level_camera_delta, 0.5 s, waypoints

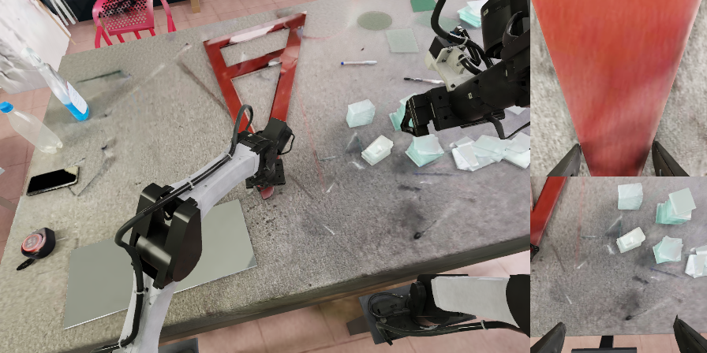R 266 393 349, -9 89 45, 98 0 19, 92. L -59 679 408, -3 96 29, 100 0 9, 59. Camera 700, -8 85 53, 100 9 0

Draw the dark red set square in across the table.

R500500500 L561492428508485503459
